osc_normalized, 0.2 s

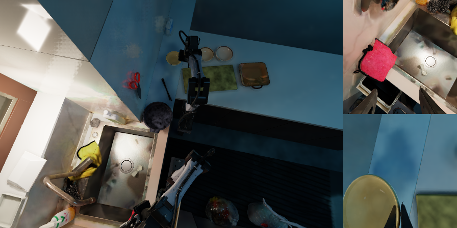R 121 -547 147, 37 -45 -81, -93 -22 -31, 5. L 147 380 259, 47 33 -82, 59 -81 1, 57. Camera 55 106 1088, 6 -26 -96, -98 -21 0

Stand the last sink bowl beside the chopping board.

[-0.077, -0.108, -0.038, -0.001, -0.006, -0.080, 1.00, 0.000, 0.000, 0.000, 0.000, 0.000, 0.000, -0.26]
